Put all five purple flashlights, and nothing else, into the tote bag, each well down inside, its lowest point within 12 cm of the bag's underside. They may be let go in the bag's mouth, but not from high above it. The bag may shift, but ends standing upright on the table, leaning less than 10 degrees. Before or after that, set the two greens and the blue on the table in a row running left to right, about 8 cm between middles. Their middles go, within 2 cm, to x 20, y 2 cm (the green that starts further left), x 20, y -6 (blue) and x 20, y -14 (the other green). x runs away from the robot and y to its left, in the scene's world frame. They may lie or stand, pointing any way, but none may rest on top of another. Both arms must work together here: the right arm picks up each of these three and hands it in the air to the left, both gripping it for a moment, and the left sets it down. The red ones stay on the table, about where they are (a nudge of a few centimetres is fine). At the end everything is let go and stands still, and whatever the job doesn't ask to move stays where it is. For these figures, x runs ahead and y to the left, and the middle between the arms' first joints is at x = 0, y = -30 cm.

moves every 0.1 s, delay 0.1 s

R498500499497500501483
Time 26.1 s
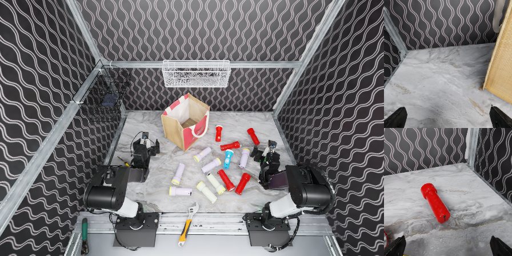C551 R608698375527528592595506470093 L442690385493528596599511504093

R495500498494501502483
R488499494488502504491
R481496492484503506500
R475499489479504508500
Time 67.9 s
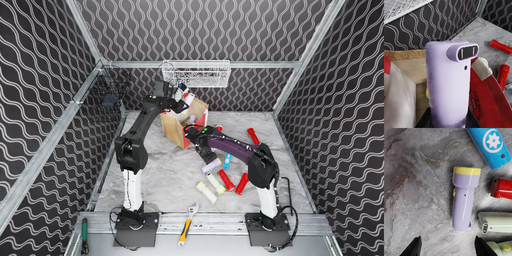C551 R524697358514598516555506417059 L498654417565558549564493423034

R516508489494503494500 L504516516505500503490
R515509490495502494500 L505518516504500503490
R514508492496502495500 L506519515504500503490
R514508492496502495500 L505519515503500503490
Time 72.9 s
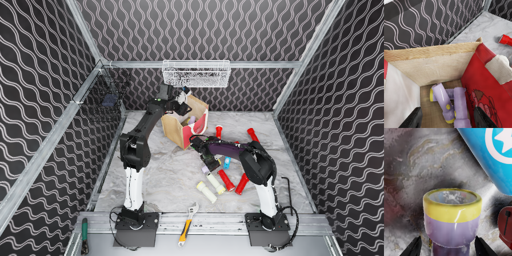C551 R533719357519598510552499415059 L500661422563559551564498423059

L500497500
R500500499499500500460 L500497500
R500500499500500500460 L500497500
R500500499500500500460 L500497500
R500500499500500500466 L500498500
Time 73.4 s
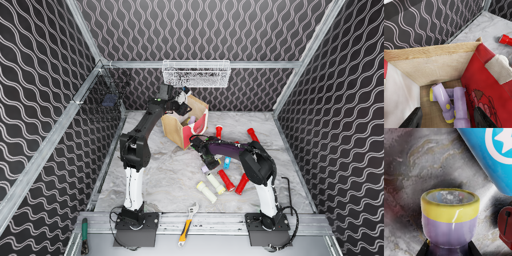C551 R533719357519598510552499415035 L500661422563559551564499423059

R499500499500500500466
R499500499500500500466
R500494500 L498491499
R500489500 L495483496
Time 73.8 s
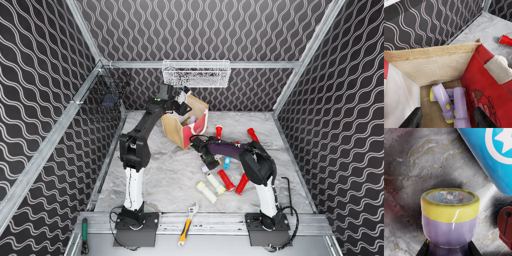C551 R533719357519598510552499415035 L500661422563558551564499423059

R500473501 L486471484499499500500
R499457502 L477466472497498500500
R496445509504498502490 L472474463492494499500
R496440512508495503490 L468484462488491498500
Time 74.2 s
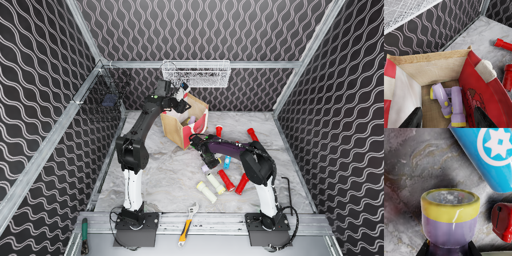C551 R532715357520598509552497415035 L497650417563557553565500424059

R499443511510494502490 L472502466484490498500
R499443514513492502490 L474520468480489497500
R496442518515490503490 L473531468478487497500
R496444520516490504490 L472532467478487497500
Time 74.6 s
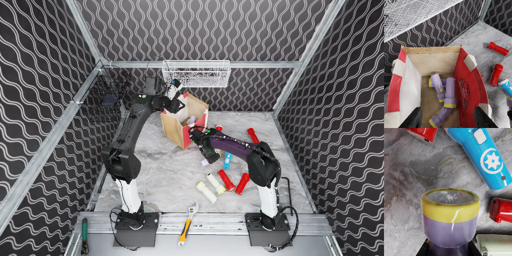C551 R531703361518597517556504418035 L490641405560559554570493429059

R494442522517489504490 L471526466480487497500
R493442524518489504490 L471521466482487497500
R491440526519489504490 L471524463482487497500
R490439528520489504490 L472528463482488496500
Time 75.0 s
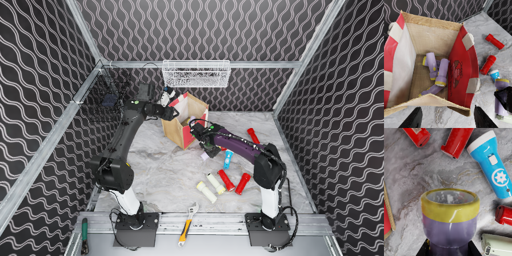C551 R530692367515594530564514425035 L482645394557565550577480439059

R490438529520489504490 L473531463481488496500
R490437529521489504490 L474533464481489496500
R489436530522489504490 L476533463481490495500
R488435531522489504490 L477534462482491495500
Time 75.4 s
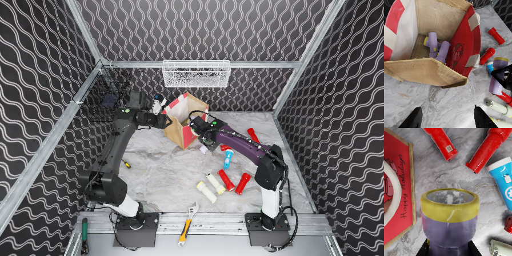C551 R528682373511590543572522435035 L473649382553570548582471451059

R487433532522489505490 L478533461482492494500
R486433532523488505490 L480533461482493494500
R487436533523489504490 L481533461482494493500
R488437533522489503490 L482535460481494493500
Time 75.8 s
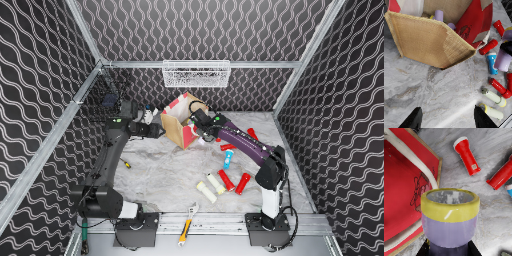C551 R524670381505583556579531448035 L465655370551573545585464462059

R490446526519492504490 L489528471485496494500
R489447527519492504490 L490528470485497494500
R488452527518492502490 L489529468485498493500
R485446531520490503490 L484535461482497493500
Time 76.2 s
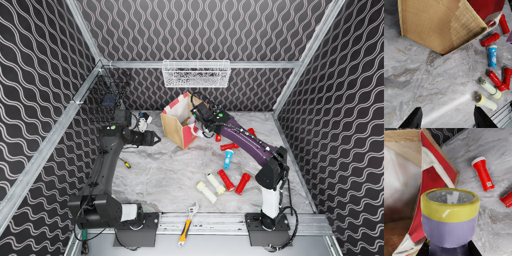C551 R522661387499575566584536460035 L460660362551576540586457472059

R483444534522490503490 L484536458481497493500
R483448534522489502490 L486535456481498492500
R482450533521489501490 L487535456482499491500
R480450533522488500490 L488535455480500491500
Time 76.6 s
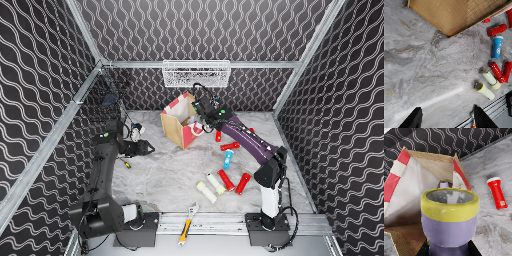C551 R519651395493566575588538474035 L453668351551579534586451483059

R478447533523487501490 L490535455479500490500
R479449530522488501490 L493531458480501490500
R476448531523486501490 L498526466481501490500
R473447532524483500490 L502520473482502490500
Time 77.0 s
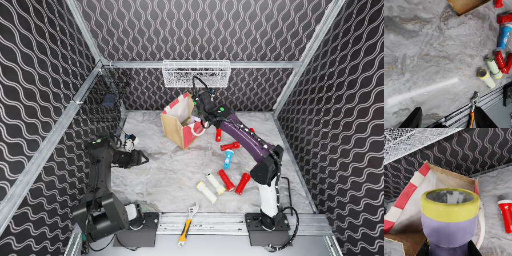C551 R515645403488556582593535489035 L446675341553581525584447493059

R470450532525481498490 L505515481485502491500
R468452531525479497490 L505512485488501492500
R467459526524478496490 L506510487490501493500
R466463523523476495490 L505509488490500494500
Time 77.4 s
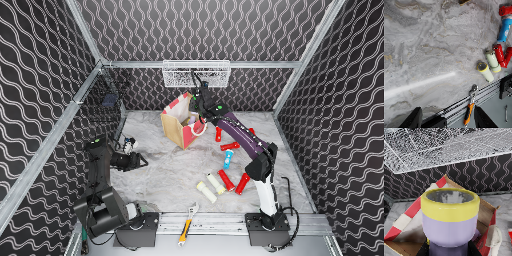C551 R508641412479546586596527508035 L446677338556581519583444495059

R466472518522475494490 L505509489490500494500
R465477516521475494490 L505509489491500494500
R465488512518474494490 L504508491492499495500
R464500510516474493490 L504505494495499496500
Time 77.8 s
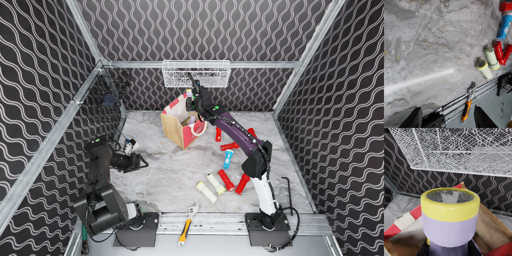C551 R501643417466541585594513531035 L446679336558580515581442498059

R472498506512480496490 L503501497498500498500
R475500506510483498490
R478496506510486501490
R479493506510487502490
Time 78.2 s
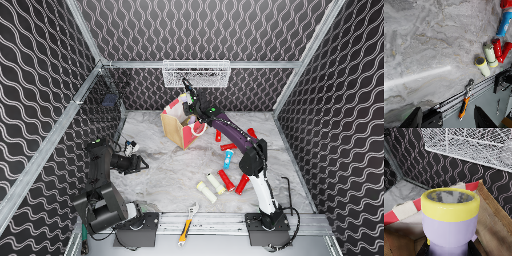C551 R495652419457544579588502547035 L447680335559580512580441500059

R481493507509489503490
R482491507508490504490
R485484505508492505490
R487479506509494507490
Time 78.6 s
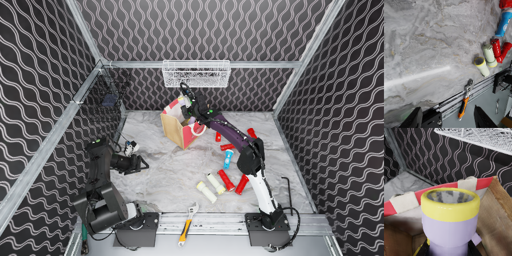C551 R492659420453546575584498554035 L447680335560579512580440500059

R488474506510495508490
R488474507510496509490
R488478507509496509490
R488483508508496508490
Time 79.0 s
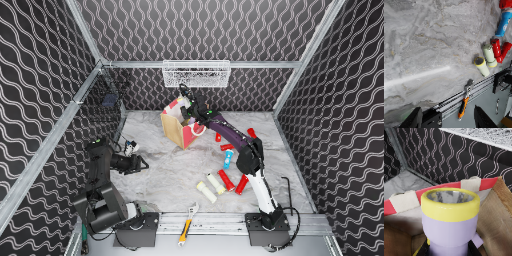C551 R491659420452545575583497555035 L447680335560579512580440500059

R488486508507497508490
R489484507507497507490
R490479506507497508490
R491474505508497508490
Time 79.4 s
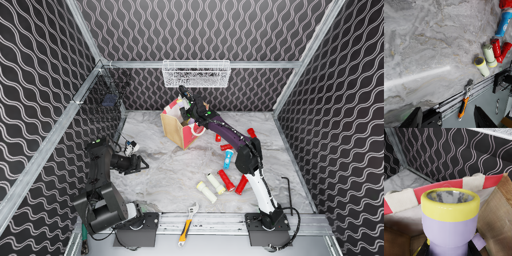C551 R491663421452546575583497555035 L447680335560579512580440500059

R491471504508497508490
R491471504509497509490
R491471504509497509490
R492473504508497508490
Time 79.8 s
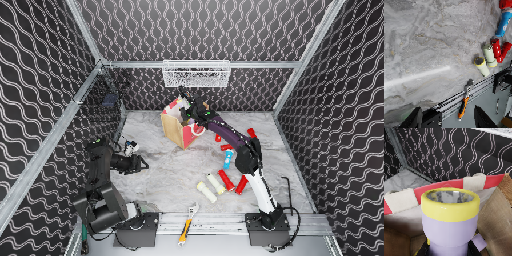C551 R490662422451545575583498556035 L447680335560579512580440500059

R495478502506498506490
R497483502504499504490
R499487501503499503490
R500490501
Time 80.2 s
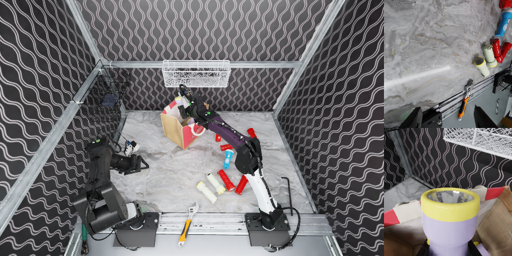C551 R488659423447539576582499558035 L447680335560579512580440500059

R501491500
R501493500
R501494499
R501494499
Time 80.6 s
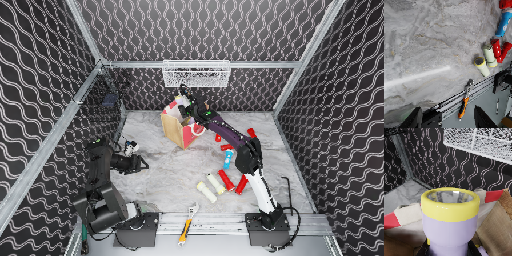C551 R488658423447537576582500558035 L447680335560579512580440500059

R500495499
R500496499
R501497499
hold
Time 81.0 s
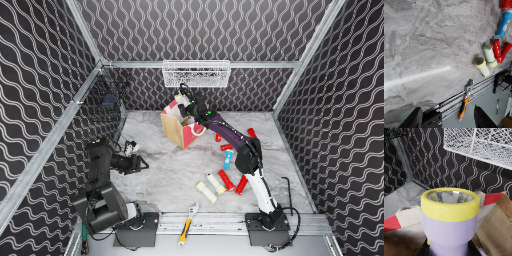C551 R488656423446536576582500558035 L447680335559579512580440500059

R501501498
R501501498
R501501498
R501501499
R501501499
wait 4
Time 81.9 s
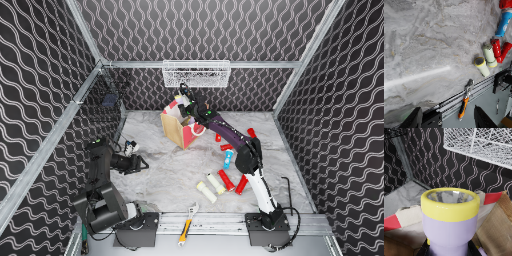C551 R488657423446537576582500558035 L447680335559579512580440500059

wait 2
R500499499500501500526
R500499499500500500526
R500500499500500500522
R500502500
